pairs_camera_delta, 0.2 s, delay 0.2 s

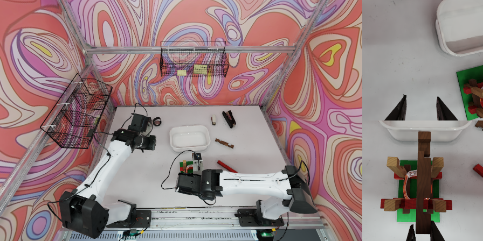R 74 258 733, -5 8 100, 100 -7 5, 15. L -150 115 789, 17 22 96, 98 4 -18, 33. Camera 885, 0 -64 -77

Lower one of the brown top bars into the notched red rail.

R: position x=-2 y=+14 z=+14 rotation rx=-0.1 ry=-1.9 rz=-0.3 grip=-15 | L: position x=+0 y=+0 z=+0 grip=+1
